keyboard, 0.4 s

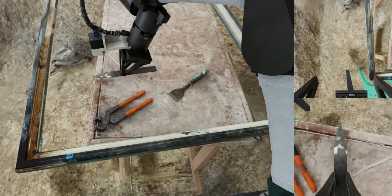R -36 423 392, -37 92 -11, -23 3 97, 19. L -408 174 239, -5 90 43, 99 -1 14, 93. Camera 468, 5 82 58, 100 -6 0

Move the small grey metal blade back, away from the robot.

R> f1 s1 x14
